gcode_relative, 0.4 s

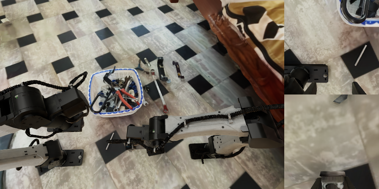R 31 -69 61, 0 -2 -100, 99 13 -1, 27. L 98 231 195, 20 1 -98, 0 -100 -1, 45. Camera -80 1 715, 50 -5 -87, -5 -100 3

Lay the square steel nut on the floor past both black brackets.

T1 G91 G1 X-0.2 Y0.0 Z-0.2 A-0.1 B0.1 C0.0 S0.0
T2 G91 G1 X0.0 Y0.0 Z0.0 A0.0 B0.0 C0.0 S46.2
